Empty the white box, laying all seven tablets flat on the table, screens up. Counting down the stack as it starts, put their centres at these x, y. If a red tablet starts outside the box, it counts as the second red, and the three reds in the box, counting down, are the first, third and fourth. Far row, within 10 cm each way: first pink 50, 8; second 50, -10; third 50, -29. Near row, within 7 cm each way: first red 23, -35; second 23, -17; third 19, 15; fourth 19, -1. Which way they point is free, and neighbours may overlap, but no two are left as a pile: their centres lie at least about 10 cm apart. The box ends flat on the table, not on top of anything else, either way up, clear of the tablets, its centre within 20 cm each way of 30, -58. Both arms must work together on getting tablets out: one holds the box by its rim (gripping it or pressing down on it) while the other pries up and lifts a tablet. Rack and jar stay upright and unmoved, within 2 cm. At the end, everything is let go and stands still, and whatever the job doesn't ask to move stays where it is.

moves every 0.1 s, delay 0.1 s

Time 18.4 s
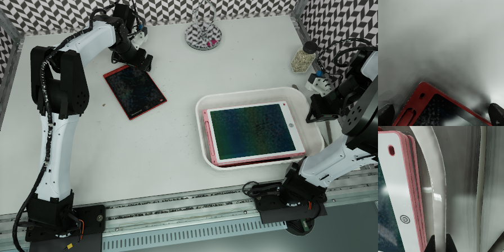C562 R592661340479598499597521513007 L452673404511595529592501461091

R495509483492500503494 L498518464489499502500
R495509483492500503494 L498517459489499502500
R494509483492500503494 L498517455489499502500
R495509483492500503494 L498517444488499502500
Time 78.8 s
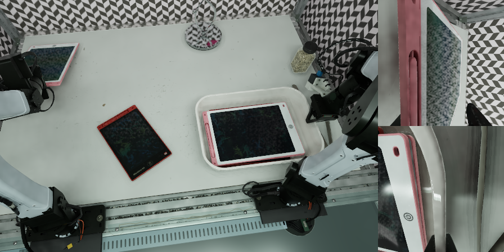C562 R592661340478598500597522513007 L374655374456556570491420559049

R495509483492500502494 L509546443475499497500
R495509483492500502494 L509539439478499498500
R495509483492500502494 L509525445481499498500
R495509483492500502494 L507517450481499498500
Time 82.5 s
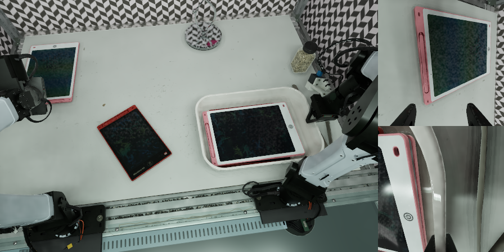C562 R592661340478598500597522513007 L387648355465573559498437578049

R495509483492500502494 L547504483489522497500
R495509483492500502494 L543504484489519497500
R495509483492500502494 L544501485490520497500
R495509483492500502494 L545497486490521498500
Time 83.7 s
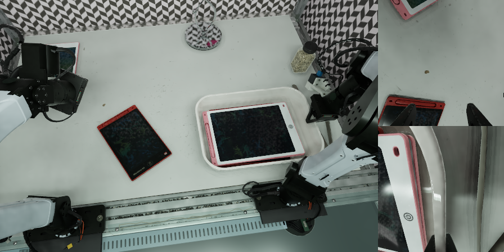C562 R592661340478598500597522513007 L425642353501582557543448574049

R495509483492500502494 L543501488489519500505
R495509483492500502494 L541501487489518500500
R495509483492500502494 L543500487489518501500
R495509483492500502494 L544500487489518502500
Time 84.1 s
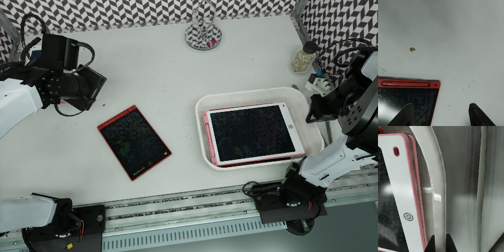C562 R592661340478598500597522513007 L436641353510585552554452569053

R495509483492500502494 L544500486489518502500
R495509483492500502494 L543501485489517502500
R495509483492500502494 L543502483489517502500
R495509483492500502494 L544502483489517503500
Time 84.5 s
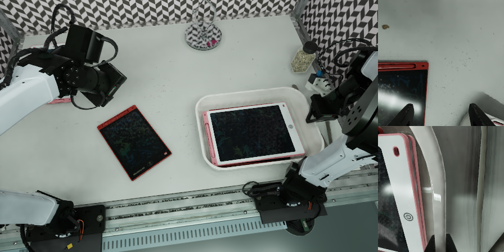C562 R592661340478598500597522513007 L452640354518588544567456560053

R495509483492500502494 L531503484490513503500
R495509483492500502494 L531503483490512503500
R495509483492500502494 L533503481490512504500
R495509483492500502494 L541503480489514504500
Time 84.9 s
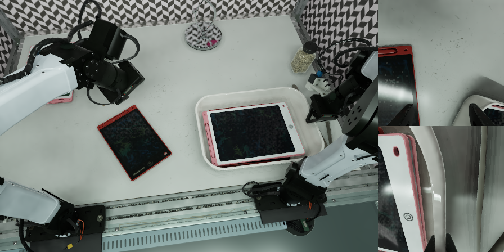C562 R592661340478598500597522513007 L464639353522590538575460553053

R495509483492500502494 L532504482490512504500
R495509483492500502494 L529505481490511504500
R495509483492500502494 L530505478490511505500
R495509483492500502494 L539504476490513505500
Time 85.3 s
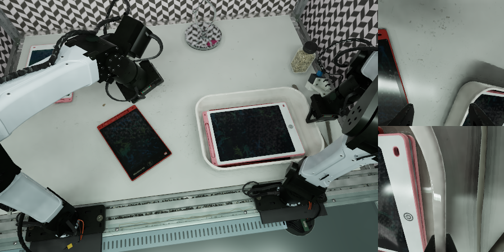C562 R592661340478598500597522513007 L476639352524592531581463545053

R495509483492500502494 L530504478491510505500
R495509483492500502494 L527506477491509505500
R495509483492500502494 L527506475490509506500
R495509483492500502494 L534506474490511506500
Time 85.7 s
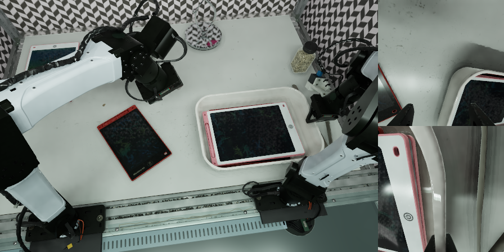C562 R592661340478598500597522513007 L487639349525593527586466538053

R495509483492500502494 L527507475491509506500
R495509483492500502494 L525508473490508506505
R495509483492500502494 L524508472490508507505
R495509483492500502494 L532508471490509507500
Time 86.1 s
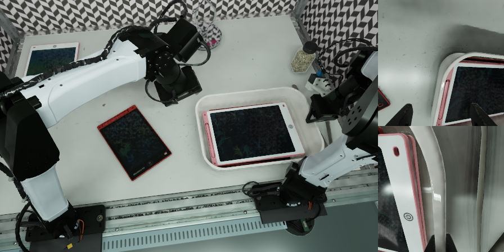C562 R592661340478598500597522513007 L500639346526594521591469529058

R495509483492500502494 L524509471491507507500
R495509483492500502494 L520511470491506508500
R495509483492500502494 L515511471491505508500
R495509483492500502494 L517510473491505507500
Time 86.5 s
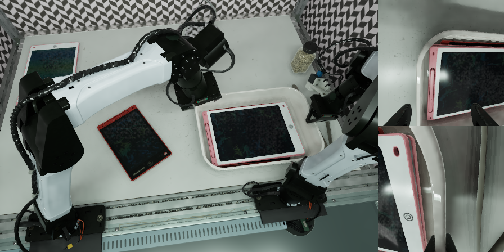C562 R592661340478598500597522513007 L512640341525595516594472521058

R495509483492500502494 L515511473492505507500
R495509483492500502494 L510512474492504508500
R495509483492500502494 L503510478492502507500
R495509483492500502494 L500510480492501507500
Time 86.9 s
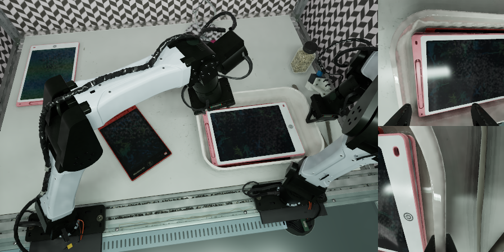C562 R592661340478598500597522513007 L519642338524596513595474516058

R495509483492500502494 L498510481493501506500
R495509483492500502494 L499511482493501506500
R495509483492500502494 L499512481493501506500
R495509483492500502494 L500512481493501506500
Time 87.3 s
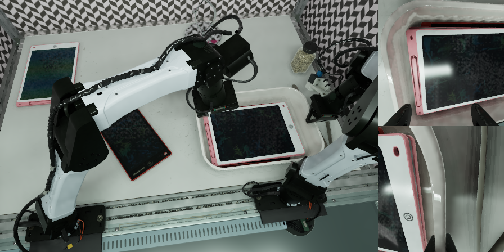C562 R592661340478598500597522513007 L521643336523597511596475515058

R495509483492500502494 L500511481493501506500
R495509483492500502494 L499510482494501506500
R495509483492500502494 L497508484494500506500
R495509483492500502494 L494507485494500506500
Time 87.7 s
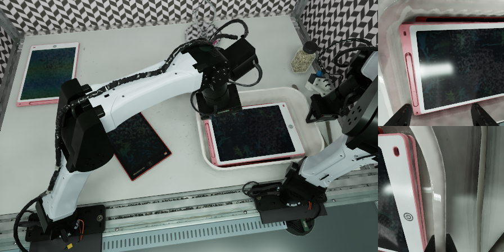C562 R592661340478598500597522513007 L523644335523597510596476514058

R495509483492500502494 L493507487494500505500
R495509483492500502494 L492507487494500505500
R495509483492500502494 L493507487494500505500
R495509483492500502494 L492507487494499505500
R495509483492500502494 L492507487494499505500
R495509483492500502494 L492507487494500505500
R495509483492500502494 L492508487494500506500
R495509483492500502494 L492507487495500505500
R495509483492500502494 L492507487495500505500
R495509483492500502494 L492507487495500505500
R495509483492500502494 L492507487495500505500
R495509483492500502494 L492507487495500505500
R495509483492500502494 L492507488495499505500
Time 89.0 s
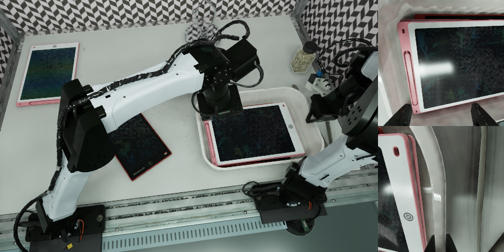C562 R592661340478598500597522513007 L523644334522597509596477514058

R495509483492500502494 L493506490495499505500
R495509483492500502494 L496505494497499503500
R495509483492500502494 L497504497498499502500
R495509483492500502494 L499503498
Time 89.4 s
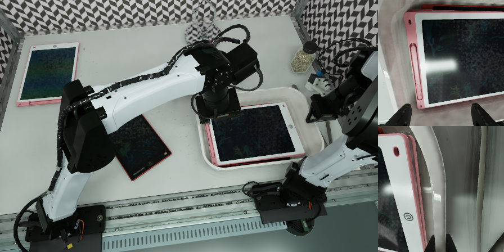C562 R592661340478598500597522513007 L521645332520598507597480515058

R495509483492500502494 L499503498
R495509483492500502494 L499503498
R495509483492500502494 L499503498
R495509483492500502494 L499503498
R495509483492500502494 L499503498
R495509483492500502494 L499503499
R495509483492500502494 L499503500
R495509482492500502494 L500502500
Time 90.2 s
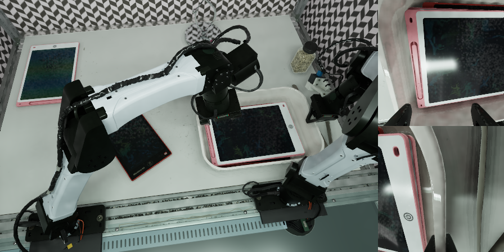C562 R592661340478598500597522513007 L521645331519598506597480515058

R495509483492500502494
R495509482492500502494
R495509483492500502494
R495509483492500502494
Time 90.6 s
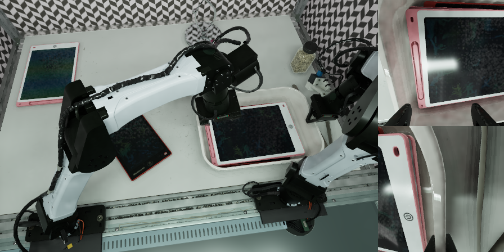C562 R592661340478598500597522513007 L521645331518598506597481515058

R495509483492500502494
R495509483492500502494
R495509483492500502494
R495509483492500502494
R495509483492500502494 L501498501
R495509483492500502494 L501512499499501503500
R495509483492500502494 L501526497497501506500
R495509483492500502494 L500539494496501510500
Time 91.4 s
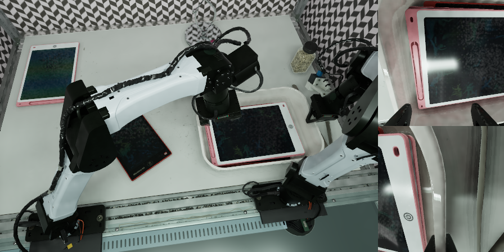C562 R592661340478598500597522513007 L522648331517598505597483515058

R495509483492500502494 L499545492495501511500
R495509483492500502494 L497535495497500510500
R495509483492500502494 L496523499500500507500
R495509483492500502494 L496515502501499505500
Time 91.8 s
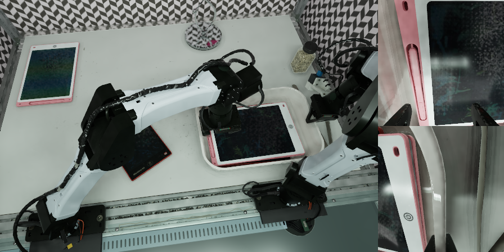C562 R592661340478598500597522513007 L522661328507600498599493515058

R495509483492500502494 L496513504502499505500
R495509483492500502494 L495517503502499506500
R495509483492500502494 L495520503502500507500
R495509483492500502494 L495517501501500504500
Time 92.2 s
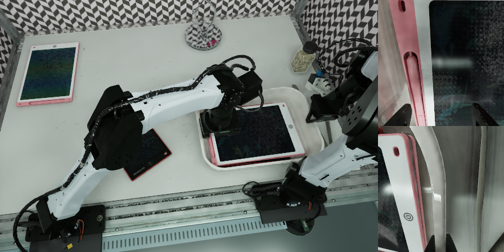C562 R592661340478598500597522513007 L521666328502600498599498515058

R495509483492500502494 L496514501501500500500
R495509483492500502494 L494517499500500499500
R495509483492500502494 L493519498499500498500
R495509483492500502494 L498520499499500498500
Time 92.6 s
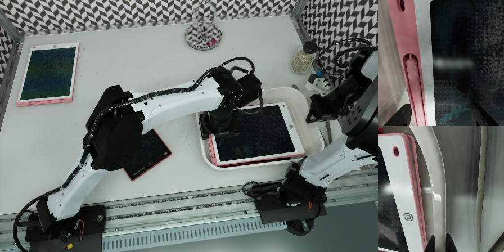C562 R592661340478598500597522513007 L521666328504600499599496515058

R495509483492500502494 L502520499499500498500
R495509483492500502494 L507520500498501498500
R495509483492500502494 L511520501499500496500
R495509483492500502494 L515520502499501495500
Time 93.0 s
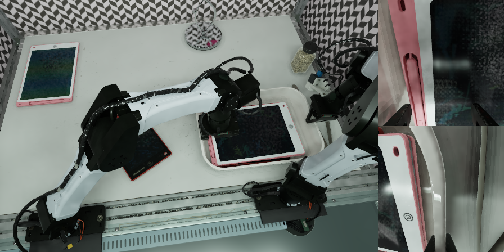C562 R592661340478598500597522513007 L521666328506600501599494515058

R495509483492500502494 L519520503499501493500
R495509483492500502494 L524519502500504492515
R495509483492500502494 L528519501500507492515
R495509483492500502494 L529520500500509493522
R495509483492500502494 L528520498501512495515
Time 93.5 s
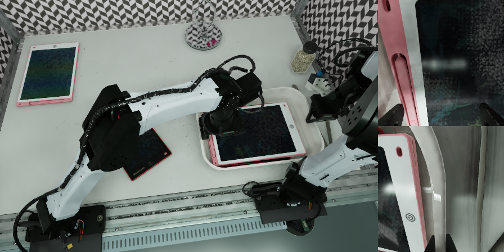C562 R592661340478598500597522513007 L525665329511599501598489514076

R495509483492500502494 L527519498501511494507
R495509483492500502494 L524519499501510494500
R495509483492500502494 L522518500501508494500
R495509483492500502494 L520518500501506495500
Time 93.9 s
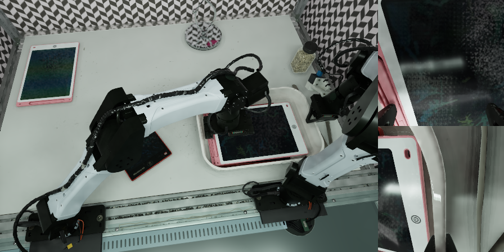C562 R592661340478598500597522513007 L530665329515599502599485506087

R495509483492500502494 L520517501501505494500
R495509483492500502494 L520517501501505494500
R495509483492500502494 L521516501501506494500
R495509483492500502494 L522515501502506493500
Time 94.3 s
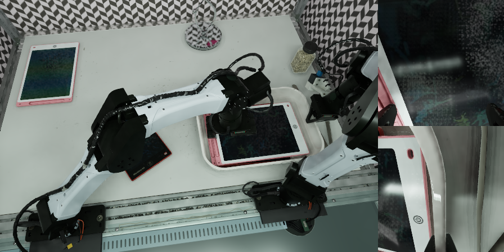C562 R592661340478598500597522513007 L532664329517599502598483504087

R495509483492500502494 L521515501502505494500
R495509483492500502494 L517515500501505495500
R495509483492500502494 L514516500501504496500
R495509483492500502494 L512516500500504497500
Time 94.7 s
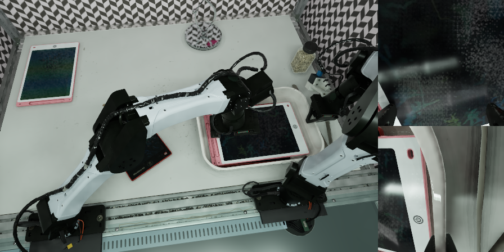C562 R592661340478598500597522513007 L535664330521598503598479502087

R495509483492500502494 L511517500500503498500
R495509483492500502494 L510517500500503498500
R495509483492500502494 L509517500500503498500
R495509483492500502494 L508517500500503499500
